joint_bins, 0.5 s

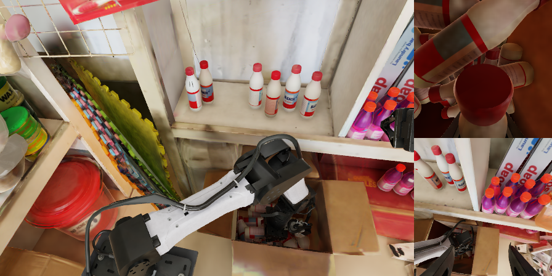R joints -7 54 44 -32 -13 -11, 295 -225 684, 74 14 -66, 18 -98 -1, 60. L joints -48 183 111 -34 1 36, 242 -35 158, -17 19 -97, -98 -12 15, 40. Camera -75 20 1043, 61 22 -76, 23 -97 -10

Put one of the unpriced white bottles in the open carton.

128 128 128 128 128 128 167 128 138 138 127 129 128 146
